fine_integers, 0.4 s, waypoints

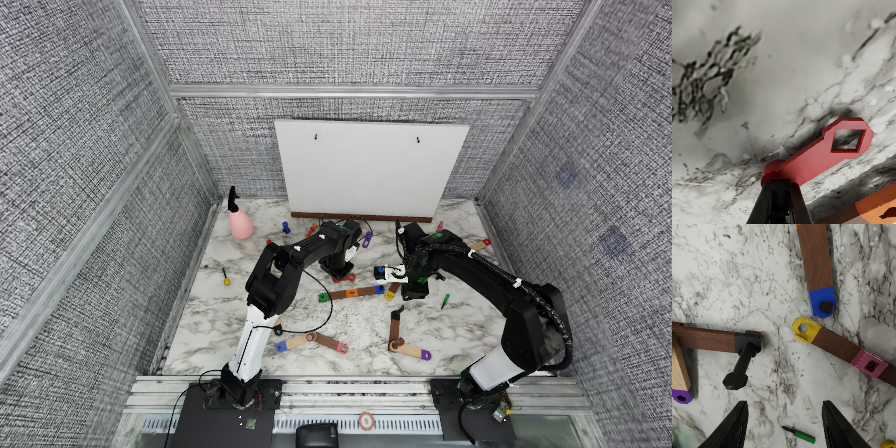R 257 -152 113, 2 13 -99, 100 -9 1, 52. L 350 57 25, 1 0 -100, -62 -78 -1, 12. Camera -124 59 886, 64 0 -77, 0 -100 0
25727,-15221,11296,-22508,-20592,-1578,5222,34986,5710,2468,-29605,10322,-82,1204

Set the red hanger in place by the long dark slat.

25735,-15217,11305,-22503,-20594,-1552,5210,35075,5977,6627,-30072,9028,-101,0
